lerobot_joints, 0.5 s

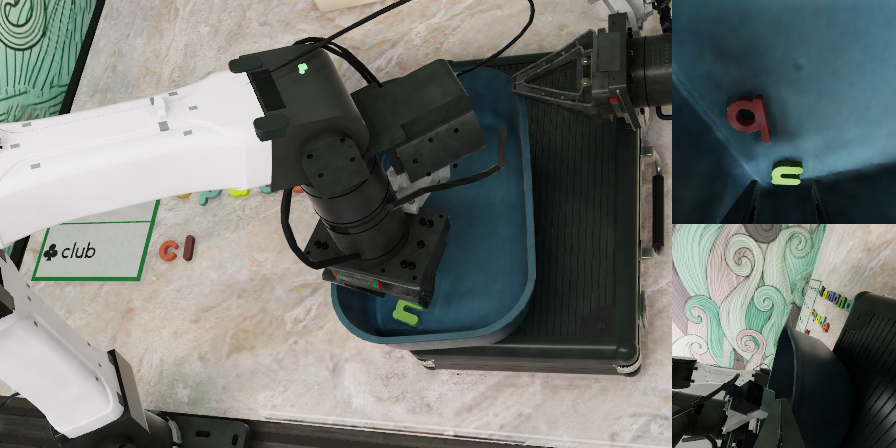R joints 15 115 42 65 -75 68, 320 -48 132, -1 100 -4, 24 -3 -97, 0. L joints -58 100 74 -69 5 -46, 144 48 96, -12 2 -99, -21 -98 0, 37. Camera -121 -205 779, 40 40 -83, 17 -92 -36
{"right_j1.pos": 14.9, "right_j2.pos": 115.5, "right_j3.pos": 42.1, "right_j4.pos": 65.1, "right_j5.pos": -75.2, "right_j6.pos": 68.4, "right_grip.pos": 0, "left_j1.pos": -58.0, "left_j2.pos": 100.1, "left_j3.pos": 74.4, "left_j4.pos": -68.7, "left_j5.pos": 4.9, "left_j6.pos": -45.6, "left_grip.pos": 39}

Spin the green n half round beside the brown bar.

{"right_j1.pos": 14.9, "right_j2.pos": 115.5, "right_j3.pos": 42.1, "right_j4.pos": 65.1, "right_j5.pos": -75.2, "right_j6.pos": 68.4, "right_grip.pos": 0, "left_j1.pos": -58.3, "left_j2.pos": 100.8, "left_j3.pos": 74.3, "left_j4.pos": -67.7, "left_j5.pos": 5.1, "left_j6.pos": -44.4, "left_grip.pos": 38}
